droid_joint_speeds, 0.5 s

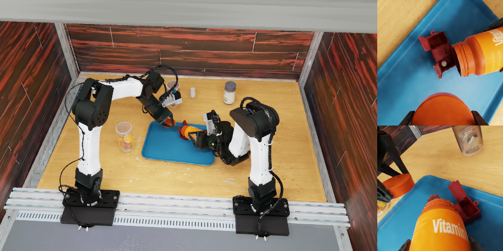R joints 33 105 18 69 -15 23, 298 -59 71, 62 72 -31, 57 -69 -44, 54. L joints -28 109 78 -43 26 22, 331 51 98, 3 -51 -86, -80 -52 29, 53. Camera -606 -72 1093, 68 3 -73, 5 -100 1

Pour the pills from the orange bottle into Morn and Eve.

[0.00, 0.00, 0.00, 0.00, 0.00, 0.13, 0.53, 0.00, 0.00, 0.00, 0.00, 0.00, 0.00, 0.54]
